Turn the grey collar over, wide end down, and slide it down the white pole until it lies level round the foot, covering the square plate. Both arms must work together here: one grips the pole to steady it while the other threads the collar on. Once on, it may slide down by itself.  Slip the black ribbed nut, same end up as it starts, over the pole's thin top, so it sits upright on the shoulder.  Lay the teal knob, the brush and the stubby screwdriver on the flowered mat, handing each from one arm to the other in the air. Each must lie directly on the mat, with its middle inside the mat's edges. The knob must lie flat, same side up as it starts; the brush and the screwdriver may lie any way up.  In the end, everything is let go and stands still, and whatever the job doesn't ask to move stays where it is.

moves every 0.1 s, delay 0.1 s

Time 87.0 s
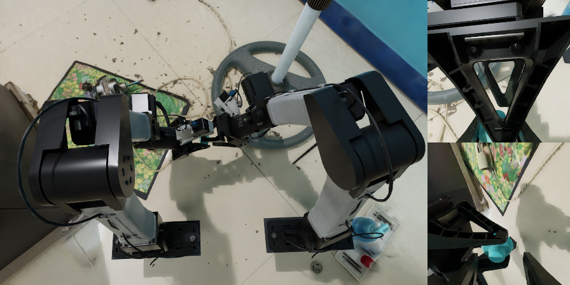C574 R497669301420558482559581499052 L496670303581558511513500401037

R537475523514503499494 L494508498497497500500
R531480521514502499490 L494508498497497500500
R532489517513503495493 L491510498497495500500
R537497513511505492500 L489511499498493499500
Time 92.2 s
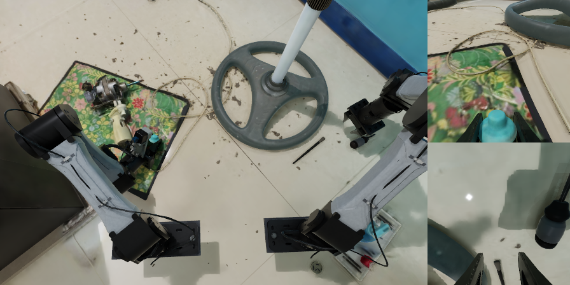C574 R612700324495600502549505413040 L453706317551540576583502444037

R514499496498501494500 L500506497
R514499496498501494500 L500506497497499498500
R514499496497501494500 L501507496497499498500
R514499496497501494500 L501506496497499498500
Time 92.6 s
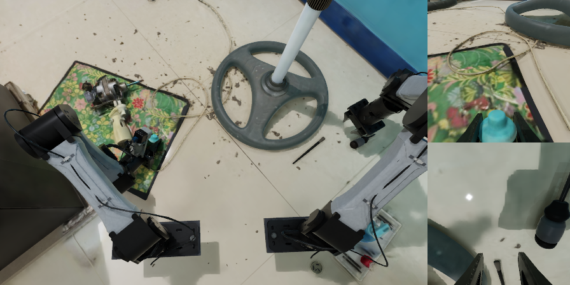C574 R612700324495600502549505413040 L453706317551540576583501444037

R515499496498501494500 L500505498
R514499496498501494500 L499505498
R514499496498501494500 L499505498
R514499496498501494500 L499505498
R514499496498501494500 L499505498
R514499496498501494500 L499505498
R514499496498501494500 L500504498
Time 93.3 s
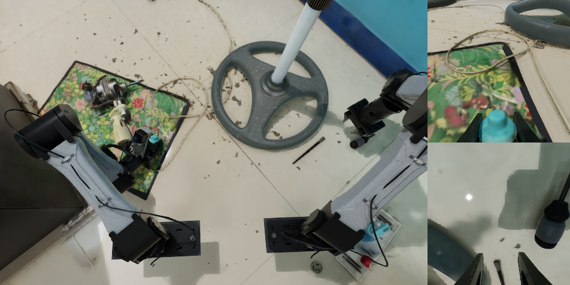C574 R613700324495600502549504413040 L453706317551540576583500444037

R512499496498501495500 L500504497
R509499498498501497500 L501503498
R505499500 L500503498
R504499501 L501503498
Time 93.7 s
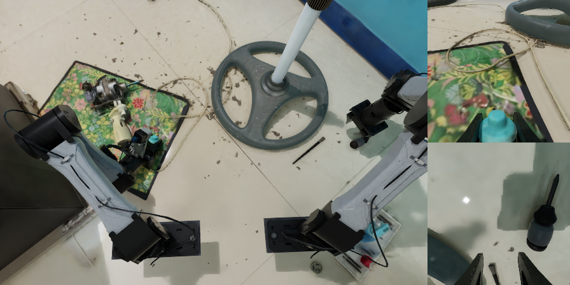C574 R615700323499600501548501412040 L452707317551541576583500444037

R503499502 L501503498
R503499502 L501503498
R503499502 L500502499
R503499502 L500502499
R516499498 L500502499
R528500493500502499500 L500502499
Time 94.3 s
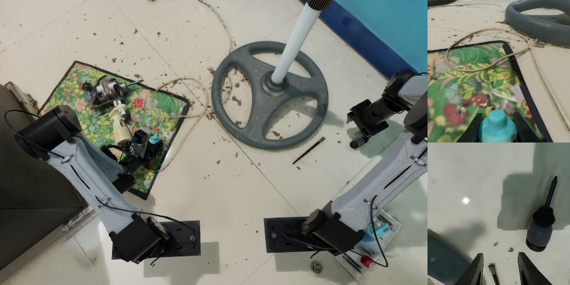C574 R616700323499600500548501412040 L453707317551541576583500444037

R534501489500503499500 L500502499
R530502488 L500502499
R523502492499499500500
R512502496
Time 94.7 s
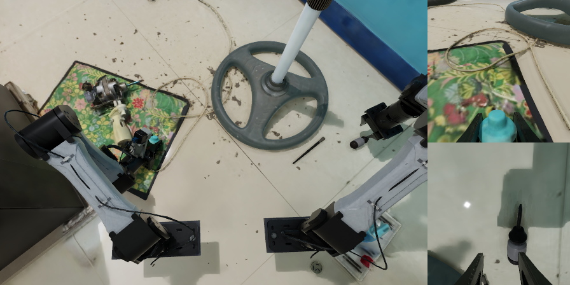C574 R627700320500600501543501410040 L453707317551541576583499444037

R510502497500498500500
R509502497
R510502497
R509502496499499501500
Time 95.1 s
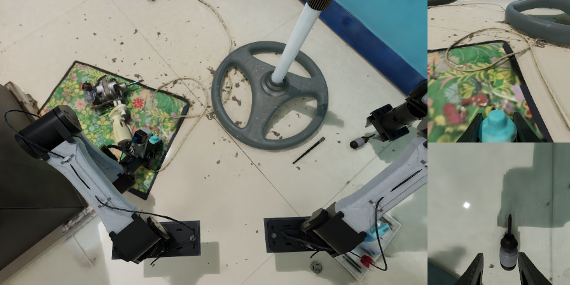C574 R631700319501600501543501410040 L453707317551541576583499444037

R508502497
R508502498
R508502497
R507502497500499500500
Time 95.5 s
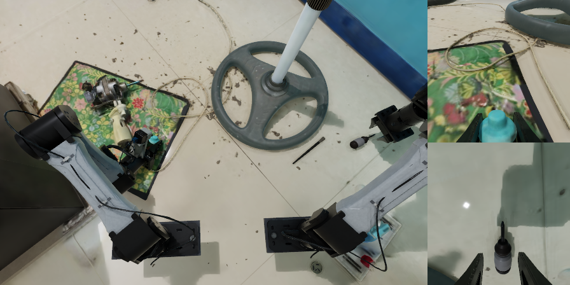C574 R634700318500600500542500409040 L453707316551541576583499444037

R504502498
R501502499
hold
R499502500
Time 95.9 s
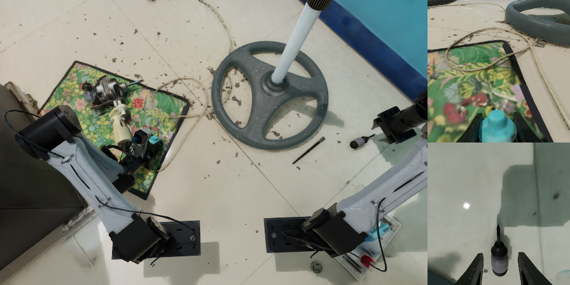C574 R635700318500600501541500409040 L453707316551541576583499444037

hold
hold
hold
hold
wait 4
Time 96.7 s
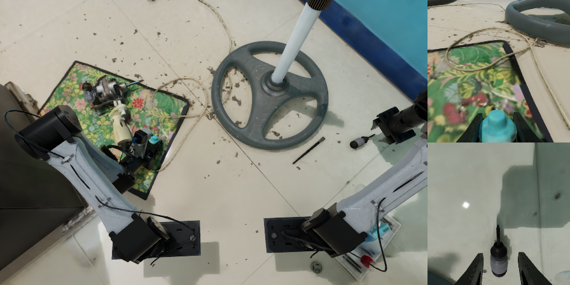C574 R635700317500600500542500409040 L453707316551541576583499444037

hold
R501503501
R501506501
R501507501
R500508501
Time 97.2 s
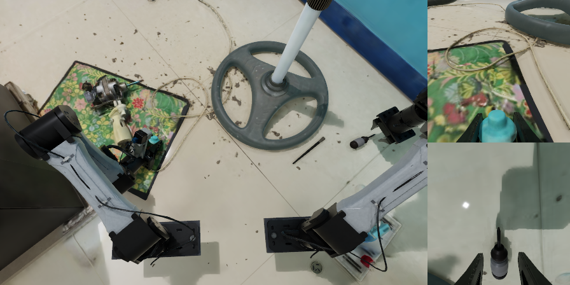C574 R635701318500600500543500410040 L453707316551541576583499444037

R502507502
R503507503501499500500
R503507503
R503508503
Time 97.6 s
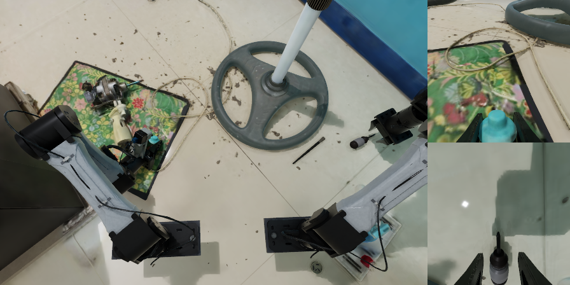C574 R635704318499600499543500410040 L453707316551541576583499444037

R502507502
R502507502
R502507502
R502507502
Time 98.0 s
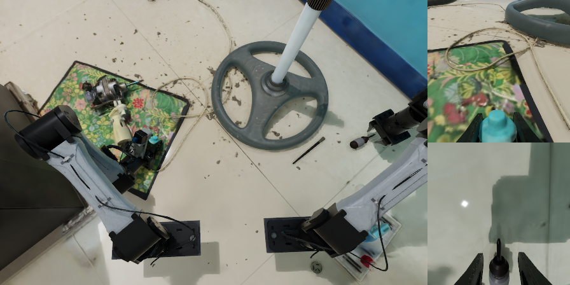C574 R635707318499600499544500410040 L453707316551541576583499444037

R501508501
R501508501
R501508501
R501508501
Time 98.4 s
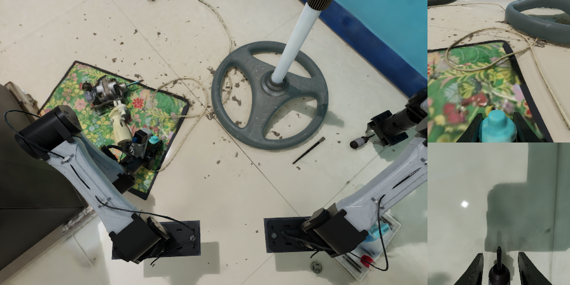C574 R635709318499600499544500410040 L453707316551541576583499444037

R502508502
R502507502
R502508502
R500511500
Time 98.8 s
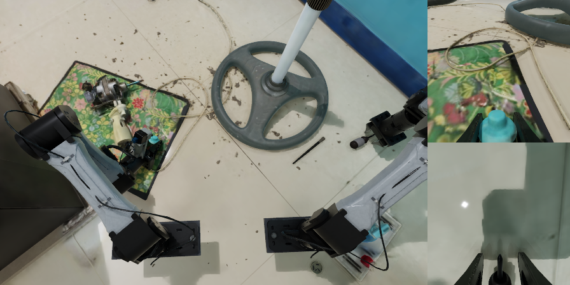C574 R636711318499600500544500410040 L453707316551541576583499444037

R499512499
R500500500500500500500
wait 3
R500501500500500500494
R500501500500500500494
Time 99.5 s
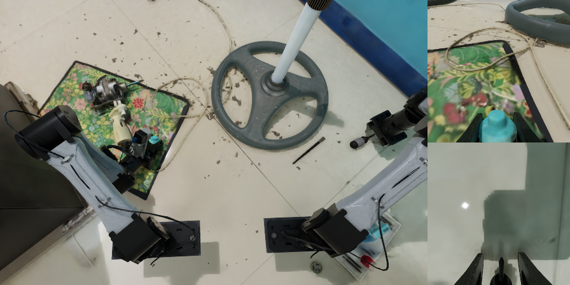C574 R636711319500600501544501410038 L453707316551541576583499444037

R500501500500500500488
R500501500500500500488
R500501500500500500488
R500501499500500500488
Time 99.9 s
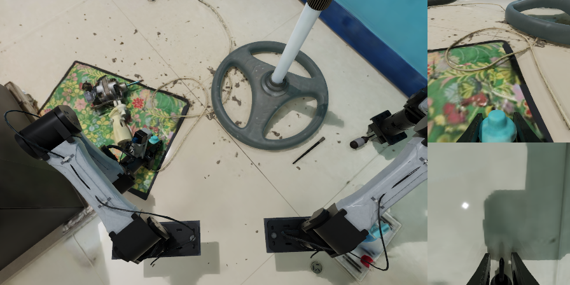C574 R636711319500600501544501410022 L453707316551541576583499444037

R500500499500500500488
R500500499500500500491
R500501499500500500493
R499501499500500500495
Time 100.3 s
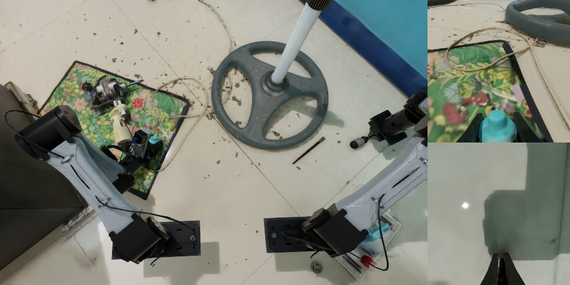C574 R636711319500600501544501410006 L453707316551541576583499444037

R499500499500500500495
hold
R498486499 L500500500500499500524
R496471499500500501504 L500500500500499500524
